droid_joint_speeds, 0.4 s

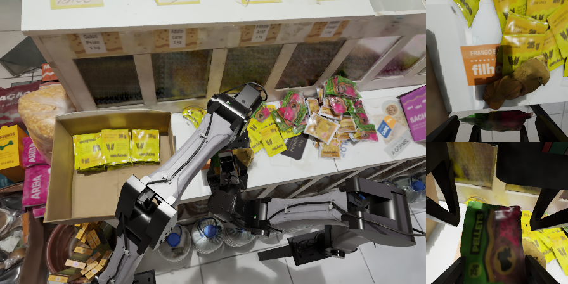R joints 67 100 43 23 69 22, 280 -37 125, 97 -9 -22, -5 -98 18, 65. L joints -49 125 125 -77 -5 -46, 323 -34 157, 21 -10 -97, -6 -99 9, 88. Camera 19 134 815, 42 -19 -89, -21 -97 11

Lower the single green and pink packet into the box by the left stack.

[0.00, 0.00, 0.00, 0.00, 0.00, 0.00, 0.34, 0.00, -0.01, -0.02, 0.01, 0.00, 0.00, 0.03]
